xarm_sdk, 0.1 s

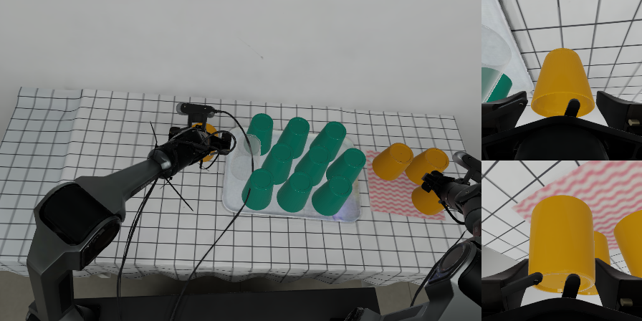R 341 -556 97, 47 -33 -82, 57 82 0, 71. L 446 72 84, 56 -3 -83, 6 100 0, 99. Camera 5 10 838, 45 -5 -89, 4 -100 8
right.set_servo_cartesian([341.3, -555.9, 96.6, -179.9, 35.4, 145.2])
right.set_gripper_position(605)
left.set_servo_cartesian([446.2, 72.4, 83.5, 180.0, 34.4, 176.5])
left.set_gripper_position(845)

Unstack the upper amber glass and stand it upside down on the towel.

right.set_servo_cartesian([342.3, -563.8, 83.0, -179.6, 36.6, 144.7])
right.set_gripper_position(258)
left.set_servo_cartesian([450.2, 72.4, 71.4, 180.7, 34.7, 177.8])
left.set_gripper_position(849)
